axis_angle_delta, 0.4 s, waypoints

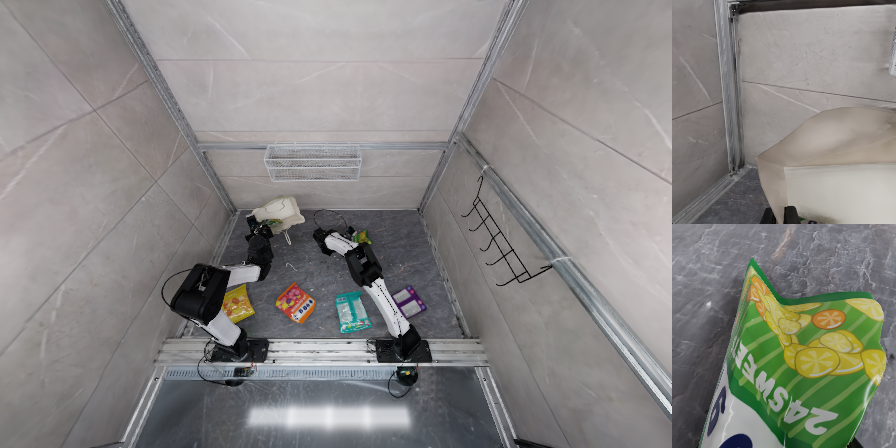R 478 -135 24, 47 -69 -55, -81 -58 3, 56. L 450 298 243, 89 44 8, 44 -90 2, 3. Camera -118 -56 906, 64 0 -77, 0 -100 0

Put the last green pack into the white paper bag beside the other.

right position: -3.6 -1.8 8.2; rotation: -0.05 -0.92 -0.38 1.1; gripper: 5.1
left position: 0.0 0.0 0.0; rotation: 0.24 0.97 -0.09 0.1; gripper: 0.0
